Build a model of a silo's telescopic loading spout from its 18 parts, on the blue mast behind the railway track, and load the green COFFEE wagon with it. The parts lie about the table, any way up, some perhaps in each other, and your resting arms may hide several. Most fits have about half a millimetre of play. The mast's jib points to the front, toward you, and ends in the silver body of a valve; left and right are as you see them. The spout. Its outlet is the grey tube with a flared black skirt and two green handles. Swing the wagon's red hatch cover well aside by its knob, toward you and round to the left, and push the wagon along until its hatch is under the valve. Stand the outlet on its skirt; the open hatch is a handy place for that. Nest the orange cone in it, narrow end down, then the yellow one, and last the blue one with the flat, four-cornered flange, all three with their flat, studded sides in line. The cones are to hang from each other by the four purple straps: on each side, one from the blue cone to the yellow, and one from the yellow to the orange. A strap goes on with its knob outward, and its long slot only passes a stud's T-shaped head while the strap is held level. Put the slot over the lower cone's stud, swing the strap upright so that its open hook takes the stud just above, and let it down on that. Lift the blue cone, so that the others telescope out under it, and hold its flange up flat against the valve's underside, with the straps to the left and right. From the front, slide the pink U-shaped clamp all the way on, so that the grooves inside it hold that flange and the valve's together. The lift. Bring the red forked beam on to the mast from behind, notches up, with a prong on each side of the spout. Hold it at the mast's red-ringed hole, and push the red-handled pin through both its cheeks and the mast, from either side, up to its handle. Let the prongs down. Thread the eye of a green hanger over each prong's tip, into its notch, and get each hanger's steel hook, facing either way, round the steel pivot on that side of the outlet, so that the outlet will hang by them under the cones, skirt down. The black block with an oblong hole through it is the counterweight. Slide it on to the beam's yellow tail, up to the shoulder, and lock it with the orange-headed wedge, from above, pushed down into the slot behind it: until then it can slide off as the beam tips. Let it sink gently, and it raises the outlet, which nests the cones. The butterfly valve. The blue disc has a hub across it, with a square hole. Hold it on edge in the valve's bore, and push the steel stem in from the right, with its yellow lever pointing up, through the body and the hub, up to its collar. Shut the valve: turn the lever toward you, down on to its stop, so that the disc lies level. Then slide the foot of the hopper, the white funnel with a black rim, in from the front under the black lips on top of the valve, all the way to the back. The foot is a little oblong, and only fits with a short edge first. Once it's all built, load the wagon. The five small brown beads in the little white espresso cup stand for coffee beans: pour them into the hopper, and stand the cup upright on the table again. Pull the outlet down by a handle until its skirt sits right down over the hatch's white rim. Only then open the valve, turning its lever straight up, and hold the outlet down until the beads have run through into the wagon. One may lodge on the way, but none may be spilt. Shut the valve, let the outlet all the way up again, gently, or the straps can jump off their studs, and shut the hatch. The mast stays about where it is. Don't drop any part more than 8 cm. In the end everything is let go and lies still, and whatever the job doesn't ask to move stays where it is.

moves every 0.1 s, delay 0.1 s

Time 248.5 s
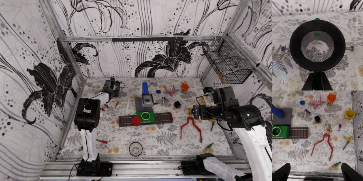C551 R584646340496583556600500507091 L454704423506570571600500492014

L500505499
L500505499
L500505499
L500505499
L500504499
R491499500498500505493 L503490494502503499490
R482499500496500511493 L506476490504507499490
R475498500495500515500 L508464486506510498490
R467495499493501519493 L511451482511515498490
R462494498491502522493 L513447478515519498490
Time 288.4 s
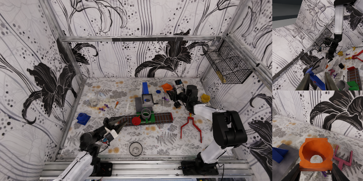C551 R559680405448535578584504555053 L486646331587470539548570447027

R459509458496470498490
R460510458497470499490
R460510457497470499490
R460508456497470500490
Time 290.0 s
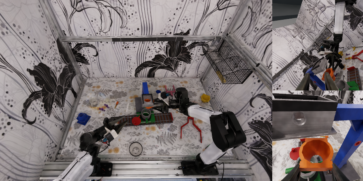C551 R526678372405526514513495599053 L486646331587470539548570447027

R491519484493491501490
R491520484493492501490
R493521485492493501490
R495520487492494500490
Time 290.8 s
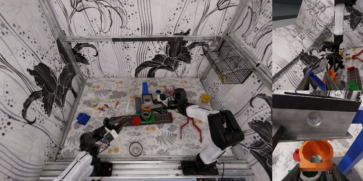C551 R523679370403524508506493600053 L486646331587470539548570447027

R498517491492497499490
R499512492494498499490
R500505495496499499490
R500502497
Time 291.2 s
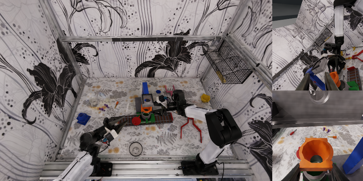C551 R523683368403525504504499600053 L486646331587470539548570447027

R500501498
hold
hold
hold
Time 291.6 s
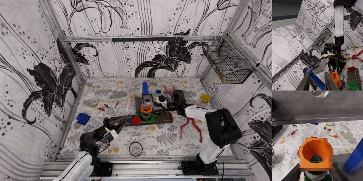C551 R523683368403525504504501600053 L486646331587470539548570447027

hold
R499505499
R499511499501498501490
R499517499
R500521499
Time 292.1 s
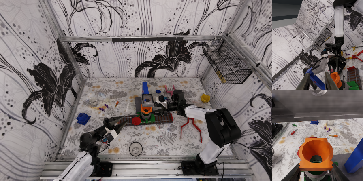C551 R523685367403525503503501600053 L486646331587470539548570447027

R500515499
R500508503503501501490
R500505505504501501490
R500508504503501501490
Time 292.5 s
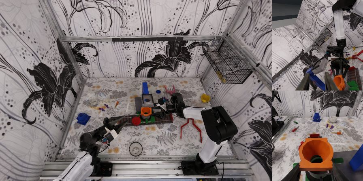C551 R523690366403525500501502600053 L486646331587470539548570447027

R501509504
R501508503
R501507504
R501507504
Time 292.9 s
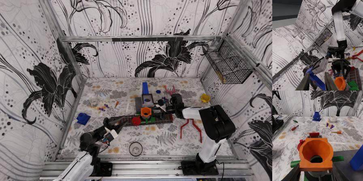C551 R523693366403525500501501600053 L486646331587470539548570447027

R501507504
R501505503
R501502503
R501502502
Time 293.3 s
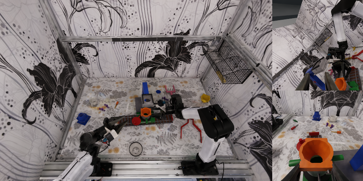C551 R523694367403525500500500600053 L486646331587470539548570447027

R501502503
R502502503
R501502503
R501502502
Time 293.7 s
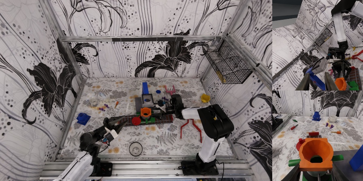C551 R523694367403524501500499600053 L486646331587470539548570447027

R502502502
R501502502
R501502502
R501502502
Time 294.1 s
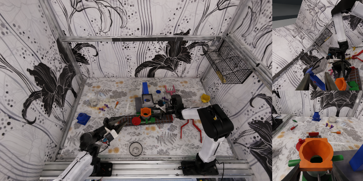C551 R522694367403524501501499600053 L486646331587470539548570447027

R501502501
R501502501
R501502501
R501501501
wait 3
R501501500499501500514
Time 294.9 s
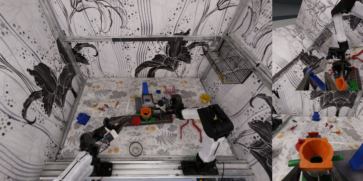C551 R523694367403524501501499600053 L486646331587470539548570447027

R501501500499500500514
R500501500500500500513
hold
R499497501
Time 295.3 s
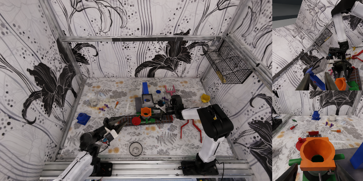C551 R523695367403525502502501600065 L486646331587470539548570447027

R500497501
R508495501
R515494500
R514493499
R514490497
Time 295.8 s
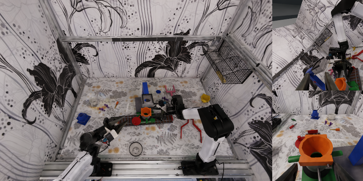C551 R525696368403526503504502600066 L486646331587470539548570447027

R511486495502497502500
R511484495503497502500
R511482496504497502500
R509482496504497503500
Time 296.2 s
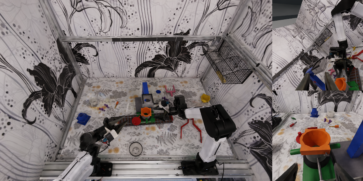C551 R530697367404527503505504600066 L486646331587470539548570447027

R508482497504497503500
R508481498504497503500
R507481498505497503500
R504480499505497503500
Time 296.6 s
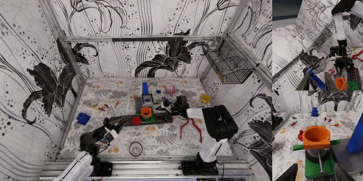C551 R533697366404528503505505600066 L486646331587470539548570447027

R501480499505497503500
R500481500505497503500
R499481501505497504500
R499481501505497504500
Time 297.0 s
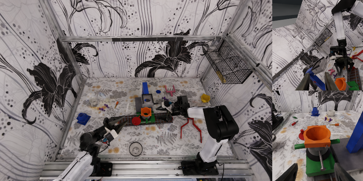C551 R534697366404528503504505600066 L486646331587470539548570447027

R499482501505497504500
R499484501505498503500
R500490500503499502500
R500496499
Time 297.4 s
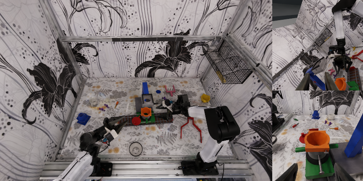C551 R533692366403525502502501600066 L486646331587470539548570447027

hold
hold
hold
R511503506499508496500
R523504511498515493500
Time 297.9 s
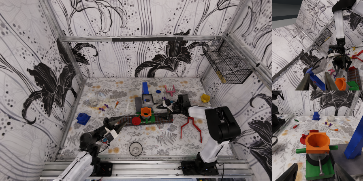C551 R533691366403524502502500600066 L486646331587470539548570447027

R533506515498522490500
R536510516496525489500
R536514516495527489500
R537516516494528489500
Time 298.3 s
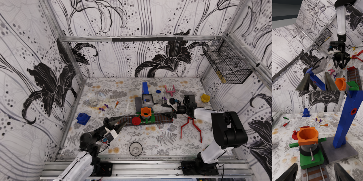C551 R543690370407530519520499598066 L486646331587470539548570447027

R539516516495529490500
R541514517496529491500
R542514517496530492500
R543513517497530493500
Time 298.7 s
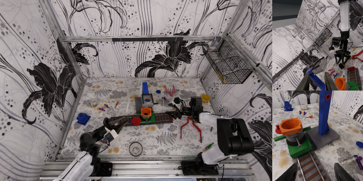C551 R554693374418539541545500590066 L486646331587470539548570447027

R543512516498530494500
R544511516499531495500
R545510517500531496500
R546509517501531496500
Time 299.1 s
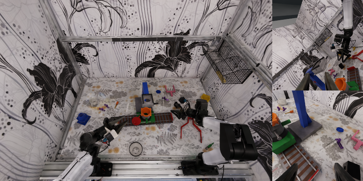C551 R566695377433544560567499574066 L486646331587470539548570447027

R547508517502532497500
R547506516503532497500
R548505516504532498500
R549502516505532498500
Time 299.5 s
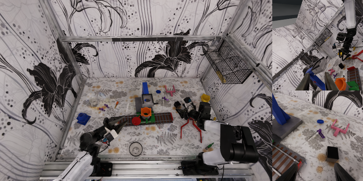C551 R579698381453546576584497554066 L486646331587470539548570447027

R550502516506532499500
R549505515506533500500
R550508513506533501505
R550508512507533501505
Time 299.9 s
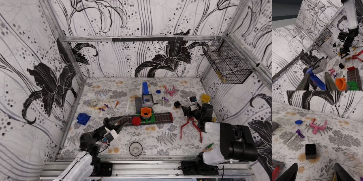C551 R591699385476543587596494529067 L486646331587470539548570447027

R552506512509533501500
R552504511510533501500
R553505510510533501500
R553504508511533501500
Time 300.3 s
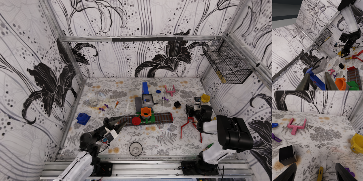C551 R603703388500539592600494502070 L486646331587470539548570447027

R553504508511532501500
R551501509512531501500
R543495509512526500500
R537493509512521500500
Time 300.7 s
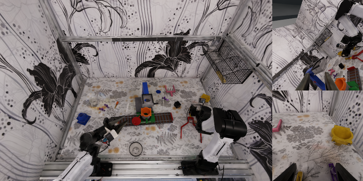C551 R616709391523536590597496477070 L486646331587470539548570447027

R532494507510518500500
R529497506508516500500
R524499504507514500500
R520500503506512500500
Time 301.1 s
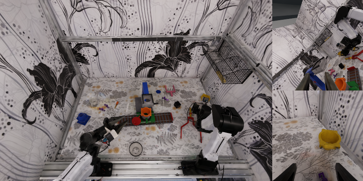C551 R623708394535530589593498464070 L486646331587470539548570447027

R518501502505511500500
R518500501505510500500
R518500501505510500500
R517502501504509500500
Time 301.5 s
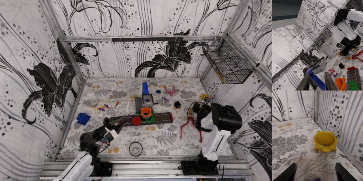C551 R626709395540528587591499459070 L486646331587470539548570447027

R514502500504508500500
R511501499503507500500
R509500498503507500500
R508500498503506500500
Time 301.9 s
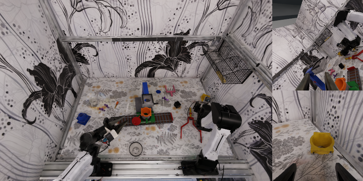C551 R628709396542527587590500457070 L486646331587470539548570447027

R508500498503506499500
R507501497502506499500
R506500498502505500500
R504499499502503500500
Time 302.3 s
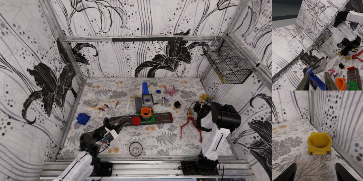C551 R630710396545526585589500453070 L486646331587470539548570447027

R502498500
hold
hold
hold
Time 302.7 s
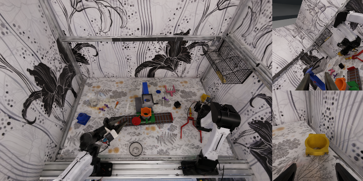C551 R631709395547525585587501451070 L486646331587470539548570447027

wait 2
R504504507
R507505513
R509506516
R508507513
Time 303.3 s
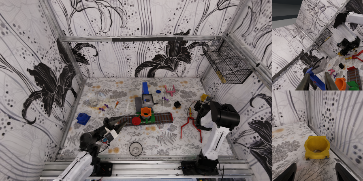C551 R632709398548523585587501451070 L486646331587470539548570447027

R504508507497499500500
R502509506496498501500
R502509506496498501500
R503509507496498500500
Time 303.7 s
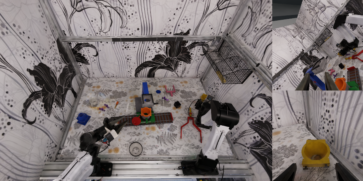C551 R635709401549522584586502450070 L486646331587470539548570447027

R503510507497498500500
R502511506496498500500
R502509506496498500500
R501507504497498500500
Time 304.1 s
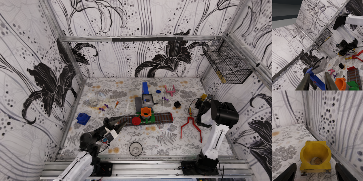C551 R636710404549523584586502450070 L486646331587470539548570447027

R500506502497498500500
R499508500496498500500
R498507500497498500500
R498506500497499500500
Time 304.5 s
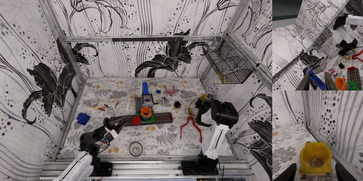C551 R637710405548523584587502450070 L486646331587470539548570447027

R498506500497499500500
R499505500497499500500
R499503500
R499502500
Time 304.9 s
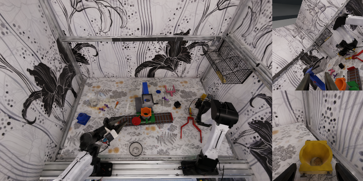C551 R636712404548525584587501450070 L486646331587470539548570447027

hold
hold
hold
hold
R500499500501500500460
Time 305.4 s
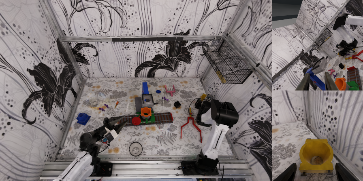C551 R636712404547526584587500451070 L486646331587470539548570447027

R500499500501500500460
R500499500501500500460
R500499500501500500460
R500499500501500500460
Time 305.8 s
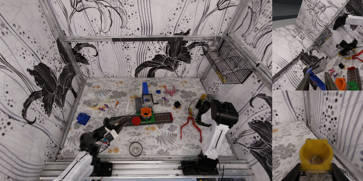C551 R636712404547526584587500451053 L486646331587470539548570447027

R500490500
R500482500
R500468500
R500455500
R500458500
